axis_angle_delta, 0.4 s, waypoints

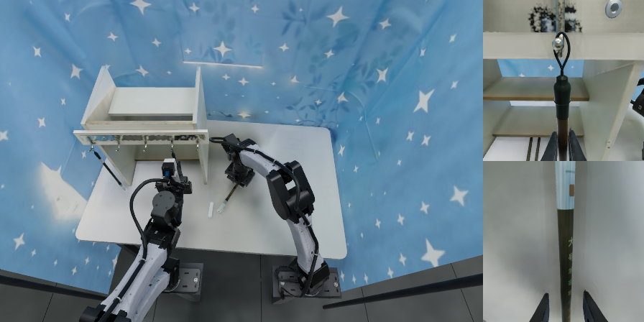R 366 16 15, 3 7 -100, -49 -87 -7, 30. L 307 213 236, 100 7 -2, 7 -100 -1, 9. Camera -117 10 947, 53 0 -85, 3 -100 2

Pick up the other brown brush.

right position: 0.0 0.0 0.0; rotation: 0.82 0.46 0.34 0.1; gripper: 3.0
left position: 0.4 0.1 0.2; rotation: -0.11 -0.94 0.33 0.7; gripper: 0.0
